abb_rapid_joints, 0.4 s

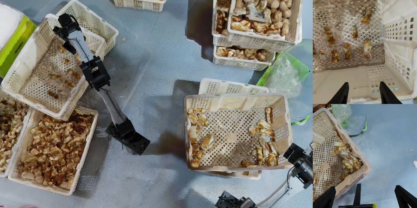R joints -13 77 98 -84 -5 -11, 279 -362 679, 46 -2 -89, -3 -100 1, 94. L joints 63 139 126 -67 -5 -26, 218 776 432, 0 20 -98, 100 0 0, 49. Camera -241 -17 2209, 24 16 -96, 56 -83 0
T_ROB_R: MoveAbsJ [-13.4,77.5,98.0,-83.5,-4.9,-10.9], vmax, fine, tool0;
T_ROB_R: g_MoveTo 94.3;
T_ROB_L: MoveAbsJ [63.5,138.9,125.5,-66.6,-4.9,-26.5], vmax, fine, tool0;
T_ROB_L: g_MoveTo 49.3;

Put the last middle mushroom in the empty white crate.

Stop;
